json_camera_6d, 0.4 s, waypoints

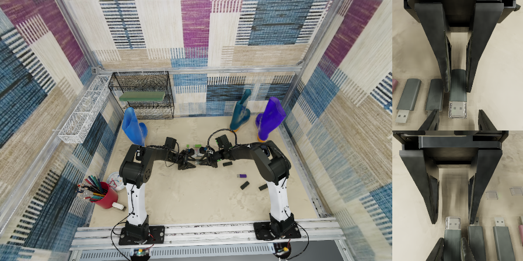R 29 186 968, -82 38 42, -2 -76 65, 18. L -13 192 973, 85 31 42, 4 76 -65, 40. Camera 896, -1 -64 -77
{"right": {"position": [0.029, 0.186, 0.968], "rotation": [-0.566, -0.529, -0.633, -0.023, -0.757, 0.653], "gripper": 0.018}, "left": {"position": [-0.013, 0.192, 0.973], "rotation": [0.518, -0.571, -0.637, 0.039, 0.760, -0.649], "gripper": 0.040}}

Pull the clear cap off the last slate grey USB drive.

{"right": {"position": [0.029, 0.186, 0.968], "rotation": [-0.566, -0.529, -0.632, -0.023, -0.756, 0.654], "gripper": 0.003}, "left": {"position": [-0.012, 0.189, 0.969], "rotation": [0.489, -0.581, -0.651, 0.033, 0.758, -0.651], "gripper": 0.008}}
